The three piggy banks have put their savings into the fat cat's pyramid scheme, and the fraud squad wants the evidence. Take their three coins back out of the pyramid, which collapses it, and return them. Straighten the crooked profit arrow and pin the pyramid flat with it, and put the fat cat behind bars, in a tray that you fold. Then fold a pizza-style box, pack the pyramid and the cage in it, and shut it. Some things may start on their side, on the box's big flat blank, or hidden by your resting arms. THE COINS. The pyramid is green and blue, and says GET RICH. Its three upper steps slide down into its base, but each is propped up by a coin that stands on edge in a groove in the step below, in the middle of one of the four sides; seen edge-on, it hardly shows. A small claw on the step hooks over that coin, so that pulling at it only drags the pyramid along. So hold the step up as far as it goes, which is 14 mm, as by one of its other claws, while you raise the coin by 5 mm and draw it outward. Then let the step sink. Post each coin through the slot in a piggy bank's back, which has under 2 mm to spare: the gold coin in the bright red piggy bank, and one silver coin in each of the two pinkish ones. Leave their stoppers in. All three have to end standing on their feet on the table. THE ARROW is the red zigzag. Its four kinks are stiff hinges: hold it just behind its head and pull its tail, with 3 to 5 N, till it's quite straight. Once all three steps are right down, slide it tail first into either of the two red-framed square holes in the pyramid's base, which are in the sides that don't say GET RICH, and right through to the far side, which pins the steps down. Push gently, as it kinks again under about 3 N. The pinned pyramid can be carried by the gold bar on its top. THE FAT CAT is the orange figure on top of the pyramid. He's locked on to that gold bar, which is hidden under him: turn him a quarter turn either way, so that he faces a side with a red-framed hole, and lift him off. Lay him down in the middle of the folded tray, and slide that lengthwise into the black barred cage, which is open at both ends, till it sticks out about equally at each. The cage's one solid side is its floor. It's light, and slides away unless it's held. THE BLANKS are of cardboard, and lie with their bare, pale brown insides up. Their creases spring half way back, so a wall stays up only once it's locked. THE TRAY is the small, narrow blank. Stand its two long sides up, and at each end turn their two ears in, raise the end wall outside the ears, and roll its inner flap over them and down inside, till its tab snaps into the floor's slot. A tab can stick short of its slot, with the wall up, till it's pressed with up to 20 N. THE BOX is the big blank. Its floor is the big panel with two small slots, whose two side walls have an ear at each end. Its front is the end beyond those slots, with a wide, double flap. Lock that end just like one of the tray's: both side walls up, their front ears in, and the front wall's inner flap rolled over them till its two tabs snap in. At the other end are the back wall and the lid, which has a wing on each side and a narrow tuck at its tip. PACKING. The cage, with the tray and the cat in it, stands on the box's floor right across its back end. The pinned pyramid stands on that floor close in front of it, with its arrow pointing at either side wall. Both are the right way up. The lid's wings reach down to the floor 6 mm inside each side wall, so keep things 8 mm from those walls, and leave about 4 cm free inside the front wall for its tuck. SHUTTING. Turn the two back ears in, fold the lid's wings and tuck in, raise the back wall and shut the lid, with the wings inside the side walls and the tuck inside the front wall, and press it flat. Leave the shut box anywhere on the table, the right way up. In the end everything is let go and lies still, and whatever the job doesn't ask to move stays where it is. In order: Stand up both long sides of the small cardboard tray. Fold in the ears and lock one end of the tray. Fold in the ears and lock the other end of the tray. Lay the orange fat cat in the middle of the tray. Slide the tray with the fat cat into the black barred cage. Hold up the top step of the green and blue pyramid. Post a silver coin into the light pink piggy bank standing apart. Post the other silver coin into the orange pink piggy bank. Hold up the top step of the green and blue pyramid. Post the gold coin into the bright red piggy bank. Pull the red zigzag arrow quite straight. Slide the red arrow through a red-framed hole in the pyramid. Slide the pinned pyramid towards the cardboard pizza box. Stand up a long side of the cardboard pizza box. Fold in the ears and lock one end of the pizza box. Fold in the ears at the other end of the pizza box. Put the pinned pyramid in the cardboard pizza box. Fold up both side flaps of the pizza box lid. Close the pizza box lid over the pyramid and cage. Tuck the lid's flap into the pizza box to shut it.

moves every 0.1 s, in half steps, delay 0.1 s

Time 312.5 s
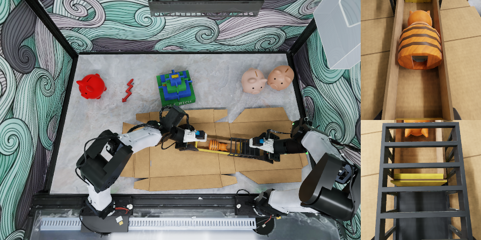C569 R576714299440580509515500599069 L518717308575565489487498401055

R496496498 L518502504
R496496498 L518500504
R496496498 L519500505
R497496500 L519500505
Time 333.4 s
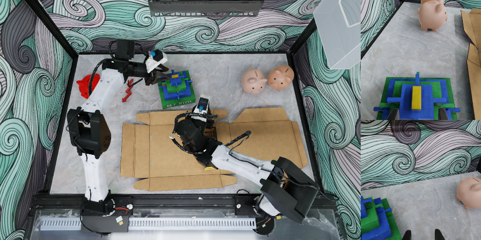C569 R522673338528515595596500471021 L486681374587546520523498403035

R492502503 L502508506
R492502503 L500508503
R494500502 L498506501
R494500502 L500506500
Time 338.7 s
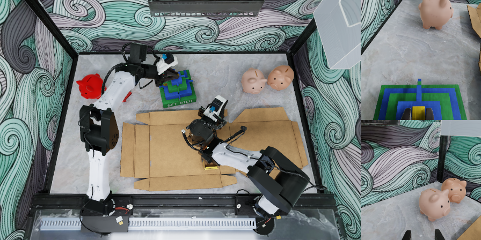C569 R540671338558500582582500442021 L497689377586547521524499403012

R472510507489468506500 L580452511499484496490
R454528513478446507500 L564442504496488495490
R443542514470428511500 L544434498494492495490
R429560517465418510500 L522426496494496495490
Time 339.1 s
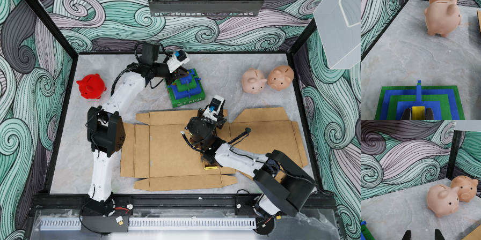C569 R536675339542508591591496459021 L507685378583549526530499405012

R424574519459414506500 L509424495495498494490
R415574521459410509500 L505436494495500494490
R411566519460408511500 L504446492498500494490
R412558520466416511500 L504460492498500494490
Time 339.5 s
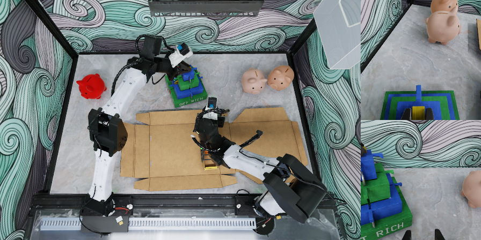C569 R528688343505529596600493496021 L508678379583550526532498405012

R415552521470424511500 L504466492498500494490
R422552530481442508500 L504476492502500493490
R431552541488458507500 L504484495507500489490
R440536544498472507500 L504484495507500489490
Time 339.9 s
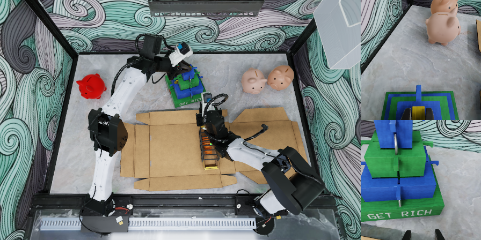C569 R521700347479544587597497524021 L508680379582550526532497405012

R450514547505482509500 L505466494507500489490
R461490541510490510500 L505446496507500489490
R468476537511494511500 L507446499507500489490
R477470526511494511500 L507446499507502489490
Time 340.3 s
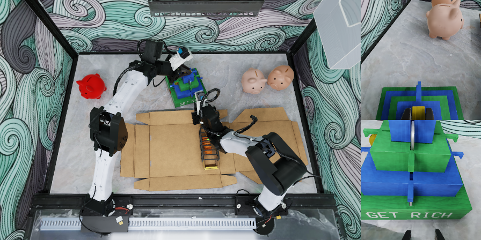C569 R517707352475546585596498530021 L508685379582550526532497405012

R482470519510496510500 L506444498508502491490
R484470515509496508500 L506444498508502491490
R484472512508496507500 L506446498508502491490
R484474512508496507500 L506448498508502491490
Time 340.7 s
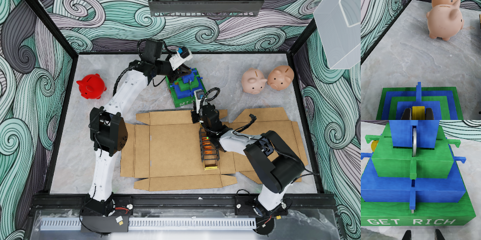C569 R516707353473545585595499530021 L508684379582550526532497405012

R484474512508498507500 L506448498508502491490
R484474512508498507500 L506448498508502491490
R484474512508498507500 L506448498508502491490
R484474512508498507500 L506448498508502491490
R486474511508498507500 L506450498508502491490
R487476510508498507500 L506450498508502491490
R492484506504498505500 L506452498508502491490
R492490503 L506452498508502491490
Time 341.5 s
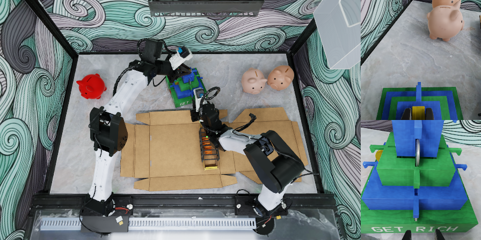C569 R515704354473542586595500530021 L508684379582550527533496406012

R494492502 L505454496508502491490
R494492502 L505454496509502493490
R496494501 L505456496509504493490
R496494501 L504458495508504494490
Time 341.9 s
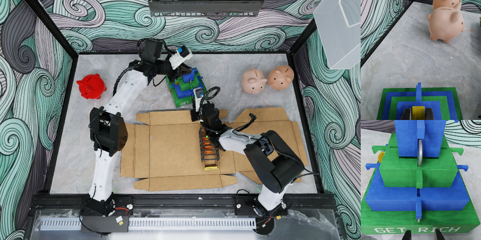C569 R515704354472542586595500531021 L508683379583549527533496406012

R496494501 L504458495508504494490
R496494501 L504458495508504494490
R496494501 L504456495508504494490
R496494501 L504456495508504494490
R496494501 L504460495508504494490
R497494502 L504462495506504495490
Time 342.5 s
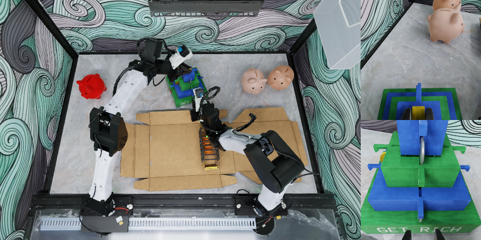C569 R515704354472542586595501531021 L508683380583549527533497406012

R498496501 L502464493506502495490
L502464493506502495490
L502468493506502495490
L502470493506502495490
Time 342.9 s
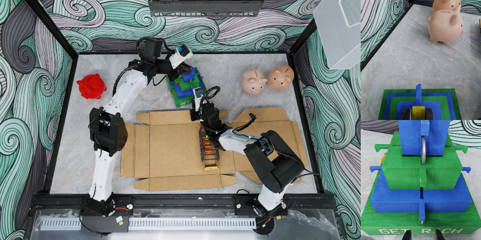C569 R514704355471542586595501531021 L508682380583548527533497406012

L502472493506502495490
L502474493505502496490
L502476493505502496490
L502476493505502496490
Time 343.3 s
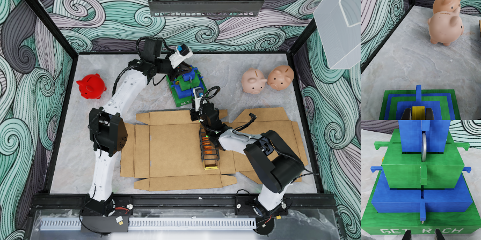C569 R514704355471542586595501531021 L508681380583548528533497406012

L502476493505502496490
L502476493505502496490
L502476493505502496490
L502478493505502496490
L502482496
L503486498
L503492498
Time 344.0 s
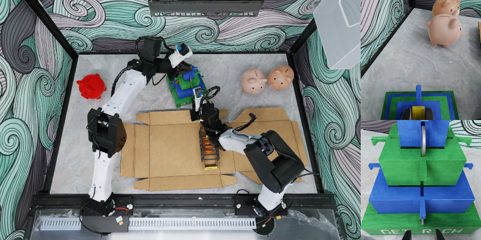C569 R514704355471542586595501531021 L508679379584547528533499406012

L503494498
L503494498
L503494498
R498504507 L503494498
R495510514 L503496498
R492516522 L503496498
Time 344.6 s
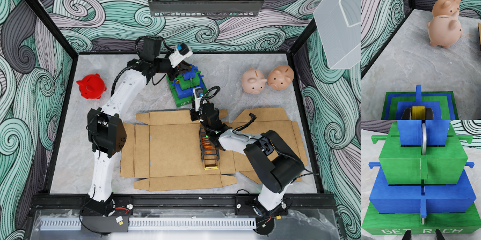C569 R514703355471541586595501531021 L508678379584547528533499406012

R491524525
R494526522499498498500
R496522518
R498518517
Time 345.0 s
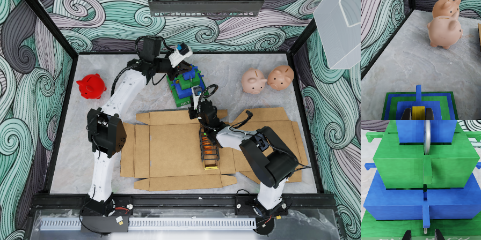C569 R513706358471542586595501531021 L508678379584546529533499406012

R495516516
R494518515
R495518514
R499516511
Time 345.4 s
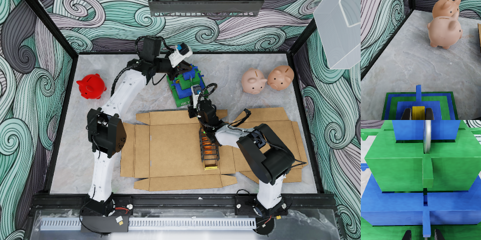C569 R512708360470542586595502532021 L508678379584546529533499405012

R499512508
R499510506
R501508504
R500508503
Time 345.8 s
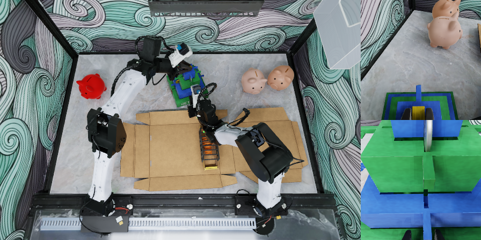C569 R512708361470541586595502532021 L509678379584546528533499405012

R500510503
R501510504
R501510504
R500510503
R501510504
R501510504
R501510504
R500510503
R502510503
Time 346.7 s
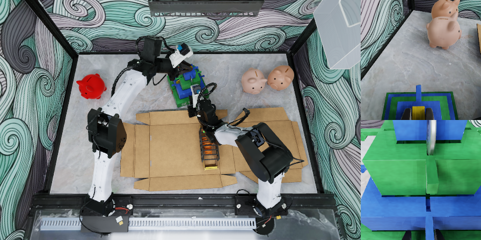C569 R512708361470541586595502532021 L509678379584546528532499405012

R501510502
R501506502
R501506502
R501506502
R501506502
R501506502
R501506502
R500504500
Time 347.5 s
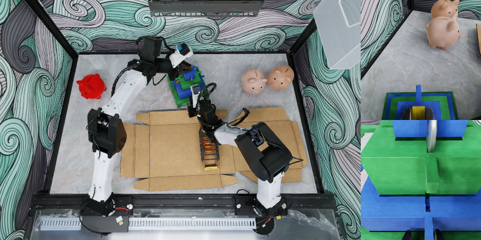C569 R512709361470542586595501532021 L509678379584546528532499405012

hold
hold
R498500501501500502480
R498500501501500502480
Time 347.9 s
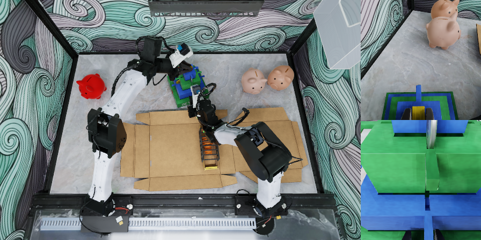C569 R513710361471542586595500531007 L509678379584546528532499405012

R498500501500500500493
R496500498
R496500498
hold
R498488494
R500476490
R503480485
R505484481496500498496
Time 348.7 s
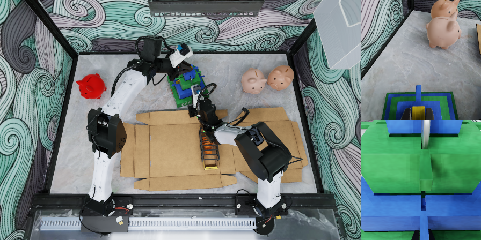C569 R513709361472542586595500531005 L509678379584546528532499405012

R510476467500502500496
R512466457504504502496
R516468452505504504496
R511470456505502504496 L492502509
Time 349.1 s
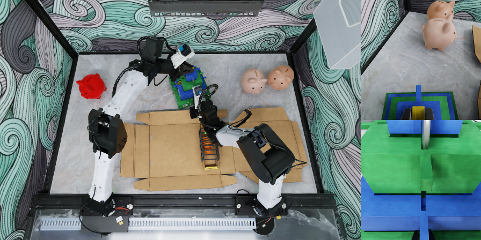C569 R516709358474543586596500529006 L512678376586545524529497404012

R503472462506500505496 L482504519502494503490
R502474463505500506496 L478506524504492505490
R501476469504500505496 L477506528506490505490
R497482477 L475506532506488505490
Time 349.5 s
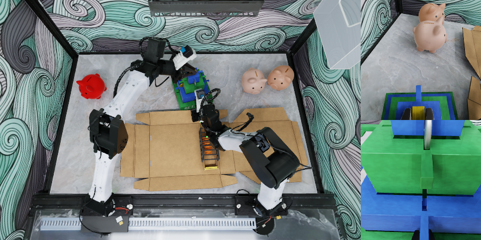C569 R517708355474542587596500529006 L513677373587545520525494403012

R493488485501496502496 L473506537508486507490
R491494489 L474506538509486505490
R491496489501494502496 L474506538508486507490
R491496489 L474506538508486507490
R491496489 L474506538508486507490
R493496491 L474506538509486505490
R493496491 L474506538508486507490
R493496491 L474506535508486507490
R493496491 L474506535508486507490
R494496489 L475508537508486507490
R494496489 L475508537508486507490
R494496489 L474508535508486507490
R494496489 L475508537508486507490
R494496489 L474508535508486507490
R490510503497496500496 L474508535508486507490
R487522515493494498496 L475508537508486507490
R485524519492494496496 L475508537508486507490
R486526524492496496496 L479506532508488507490
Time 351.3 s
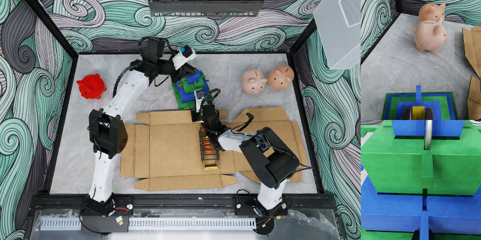C569 R515708357471541587595500531006 L511677375587545522527494404012

R490528520491498495496 L490506523508492504490
R495530519491500495496 L499506518506494505490
R499532518491502495496 L504506512505496504490
R504532512489502493496 L511504507505498504490
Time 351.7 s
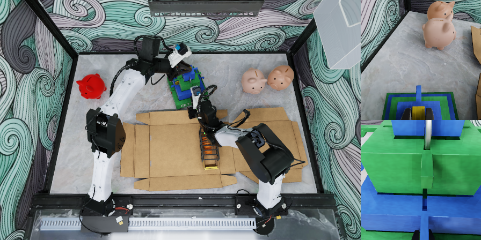C569 R512708359469540586594501534006 L508677378585546525531496405012

R509530505489504493514 L514504505
R514530502489504493505 L517504502
R516530501489504493500 L517504502
R514524502491504495500 L517504502
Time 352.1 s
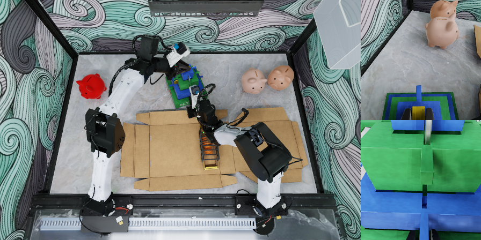C569 R511709360468542585594501535009 L507677379585546526532496405012

R512520503494504495500 L517504502
R512520503494504495500 L517504502
R514520502494504495500 L517504502
R511508504498506497507 L516504501
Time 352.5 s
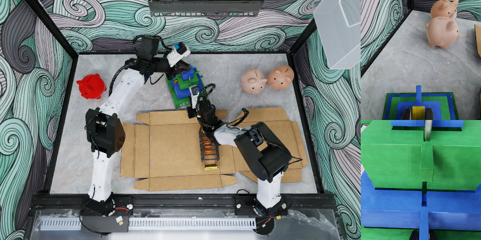C569 R511710360468542585594501535009 L507677379584547528532497405012

R509496505500506500507 L514504499
R509498505500506500500 L512504499
R509498505500506500500 L509504498
R509498505500506500500 L507504499
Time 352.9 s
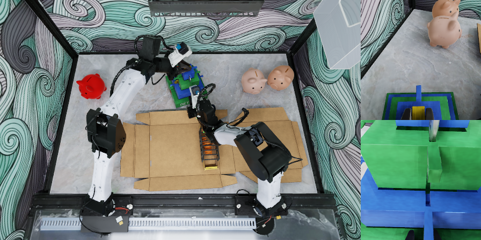C569 R511710360468542585594501535016 L508677379583547528533498406012

R509498505500506500500 L507504499
R509498505500506500500 L509504498
R509498505500506500500 L507504499
R509498505500506500500 L507504499
R509498505500506500500 L509504498
R508498504 L509504498
R506498505 L509504498
R505498504 L509504498
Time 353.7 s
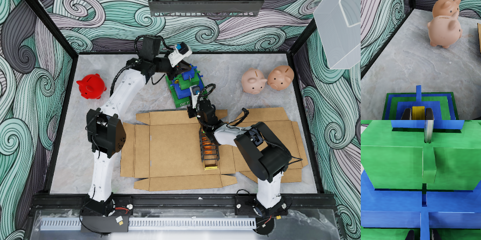C569 R512709361470541586594500533016 L508678379583547528533498406012

R504500502 L509504498
L507504499
L507504499
R501500502500502500505 L507504499
R501500502500502500505 L506504498
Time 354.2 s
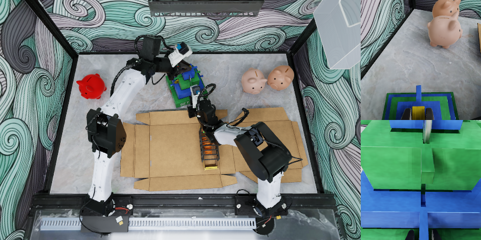C569 R512709361470541586594500533018 L508678379583547528533498406012

L506504498
L506502498
L506504498
L506504498
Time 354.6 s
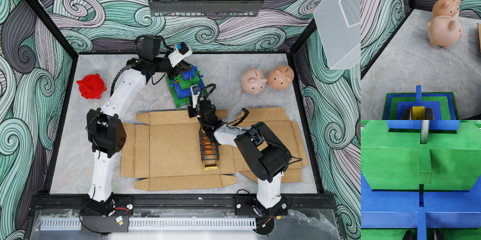C569 R512709361471541586595500532020 L508678379583547528533498406012

R506490488497500500500 L506504498
R510480474 L506502498
R516470465496502498500 L506502498
R518462458499504498500 L506502498
R516466465 L504502499
R510480467 L504502499
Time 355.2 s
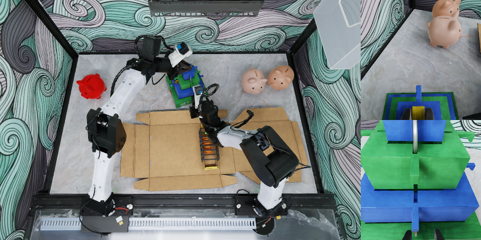C569 R515704358473541587595500530020 L508678379584547528533499406012

R501492482497498500500 L503502498
R494500489497496500500 L503502498
R494504492497494500500 L503502498
R494504492497494500500
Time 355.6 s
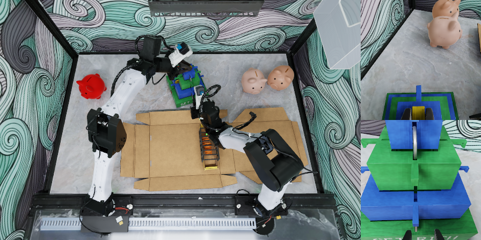C569 R515703357473540587596500529020 L508678379584547528533499406012

R494504492
R494504492 L503502498
R494504492
R495504494
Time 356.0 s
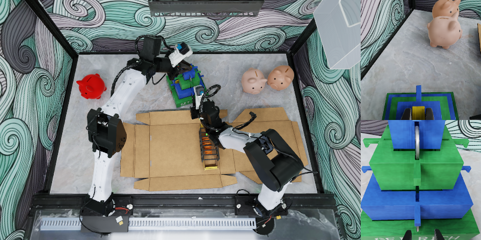C569 R515703357472541587595501530020 L508678379584547528533499405012

R495504494
R497504492
R497504492
R498504494
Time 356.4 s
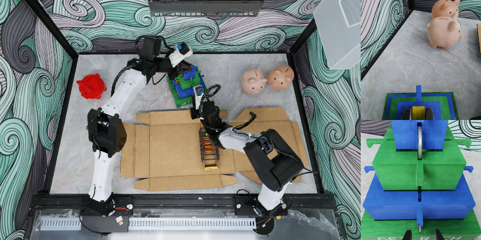C569 R515703357472541587595501531020 L509678379584546528532499405012

R498504494
R498504494
R498504494
R498504494
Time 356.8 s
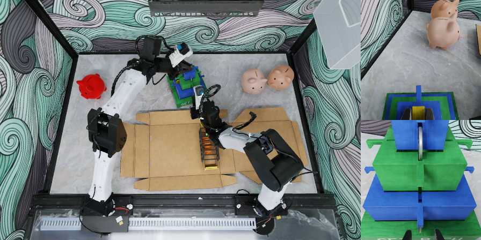C569 R515703357472541587595501531020 L509678379584546527532498405012

R498502494
R499502496
R499502496
hold
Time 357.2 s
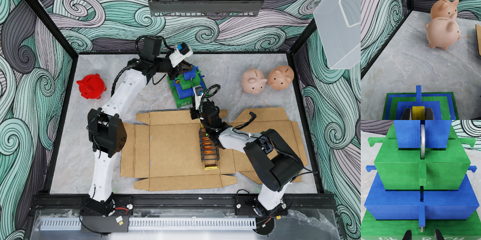C569 R515703356471541586595501531020 L509678379584546527532498405012

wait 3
R499504506503502500500
R495510514504504502500
R494516518
R492522522
R492518522
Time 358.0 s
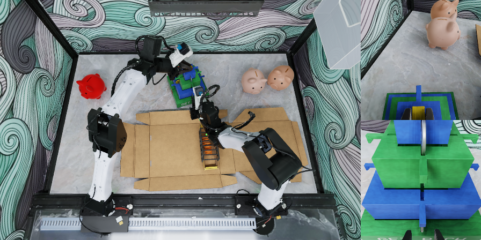C569 R514706357471542586595501531020 L509678379584546527532498405012

R493508521
R495504519504502502500
R494506518
R495506516
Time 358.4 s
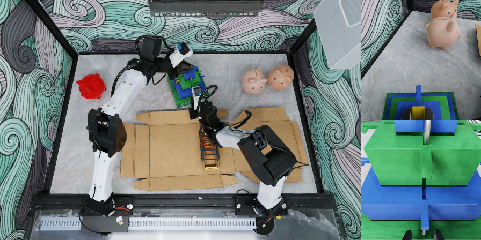C569 R513708358471542586595501531020 L509678379584546527532498405012

R495508516
R497508515
R497504515
R495502514
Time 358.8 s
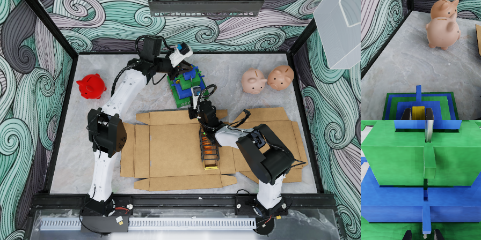C569 R513709359471542586595500531020 L509678379584546527532498405012

R496500511
R496500511
R496500511
R496500511
R497500512
R499500511
R499500511
R497502510
R497502510
R497502510
R497502510
R499502511
R499502508
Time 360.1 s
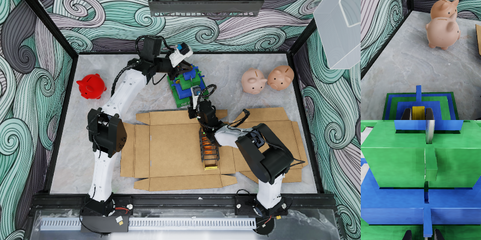C569 R512709360471542586595501531020 L509678379584546527532498405012

R499498506
R499496506
R499496506
R499496506
R498496504
R500498503
R501498504
R501498504
R501498504
R501498504
R501498504500500500480
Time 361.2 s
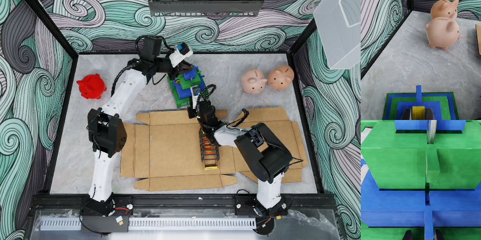C569 R512709360471541586595501531020 L509678379584546527532498405012

R500498503500500500480
R500498503500500500494
R497498502
R497498502
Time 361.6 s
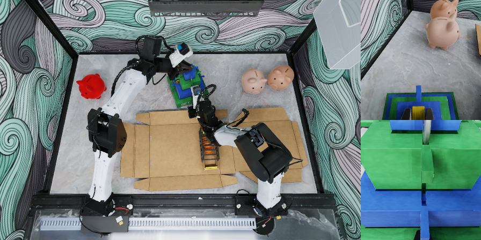C569 R513709360472541587595500531002 L509678379584546527531499405012

R496498501
R498488497
R500476490
R505480486499500498499
R508486481496500498499
R509480470500502500499
R509472460504502505499
R510474457504502505499
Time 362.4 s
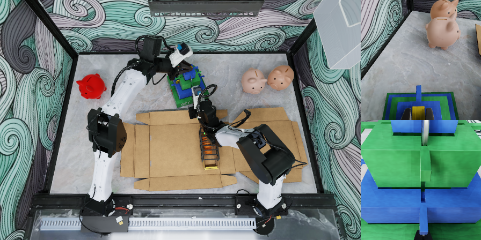C569 R514708357472542586595500531002 L509678379584546527531499405012

R509474463505502506499
R509476473505504506499
R510478477505504504499
R508476484505504504499
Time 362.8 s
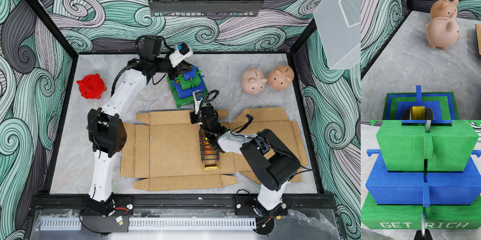C569 R515708352472542586595500531002 L509678379584546527531499405012

R504482492
R503488500502502503499
R501494502501500502499
R502498503
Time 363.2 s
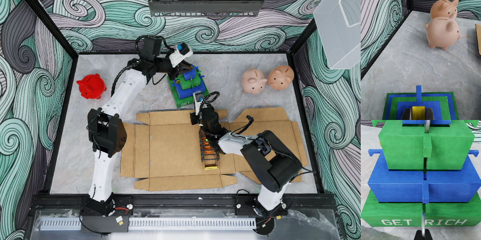C569 R515707352472542586595500531002 L509678379584546527531499405012

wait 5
R507484477499500498499
R516472455495502496499
R538448445490500497499
R555426447486500498499
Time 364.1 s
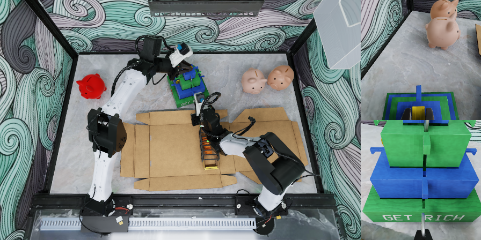C569 R517704348472543586595500531002 L509678379584546527531499405012

R581416483482502496499
R601426510474502492499
R606456522467502487499
R587474514466500486499
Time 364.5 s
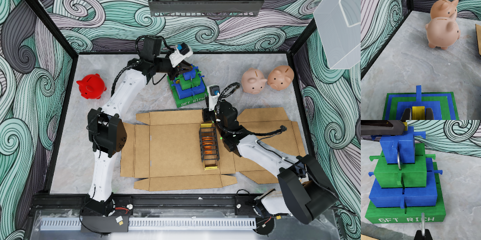C569 R528687350473544586596503528002 L509678379584546527531499405012

R571488500463496485499
R545504486470492488499
R549502492470494491499
R563502499470496491499
